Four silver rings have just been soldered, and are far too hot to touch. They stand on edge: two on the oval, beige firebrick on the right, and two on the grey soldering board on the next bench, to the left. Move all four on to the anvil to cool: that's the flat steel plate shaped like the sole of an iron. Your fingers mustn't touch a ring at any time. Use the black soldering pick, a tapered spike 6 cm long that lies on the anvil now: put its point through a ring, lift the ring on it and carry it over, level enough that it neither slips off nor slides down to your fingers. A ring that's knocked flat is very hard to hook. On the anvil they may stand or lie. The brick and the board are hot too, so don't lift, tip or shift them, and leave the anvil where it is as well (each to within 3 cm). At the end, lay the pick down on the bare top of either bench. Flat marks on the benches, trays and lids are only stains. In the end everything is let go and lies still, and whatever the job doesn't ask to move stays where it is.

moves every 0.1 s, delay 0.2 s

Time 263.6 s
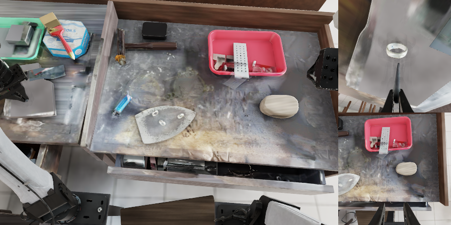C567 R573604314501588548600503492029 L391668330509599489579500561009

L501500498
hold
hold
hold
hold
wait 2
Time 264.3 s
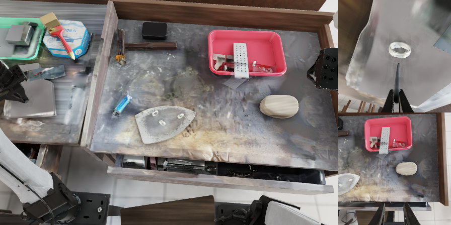C567 R573604314501588548600503492029 L391668329509599488579500562009

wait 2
L498500502501500502492
L496500503501499503492
L494500507503499504492
L491501511505499505492
L489501515506499506492
L488501517507499507492
L487501518508499507492
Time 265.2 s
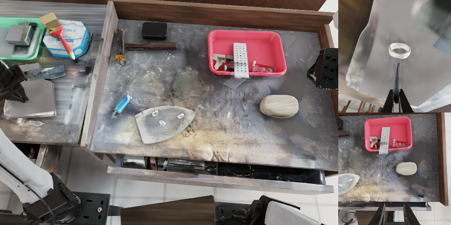C567 R573604314501588548600503492029 L391668330509599489579500562009

L486500519508499508492
L485500519508499508492
L485500519508499508492
L488499515506499507492
L490499512505499506492
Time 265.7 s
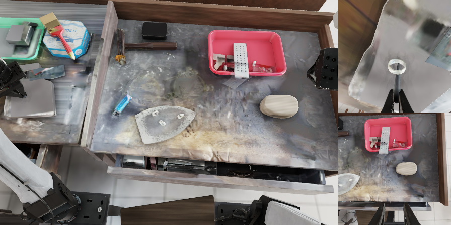C567 R573604314501588548600503492029 L388669334505600495579499562009

L492499508503499505492
L493499507503499504492
L493497507503499504492
L494495507504499504492
L494487508505499505492
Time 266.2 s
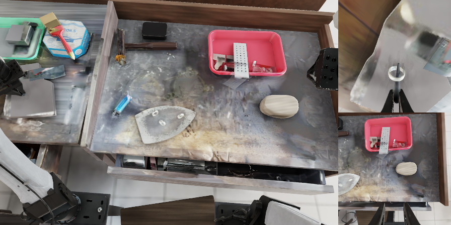C567 R573604314501588548600503492029 L387669336502600498579499562009

L494480508507499506492
L494471508509499507492
L493463509512499508492
L494466508511499507492
L495474507508499506492
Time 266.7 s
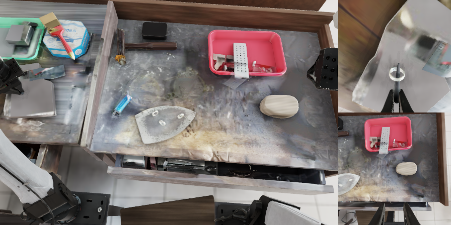C567 R573604314501588548600503492029 L386668337501600500579500562009

L496485505505499504492
L496490504504499503492
L497490504504499503492
L497490504504499503492
L497490504504499503492
L497491503503499503492
L498494502502500502492
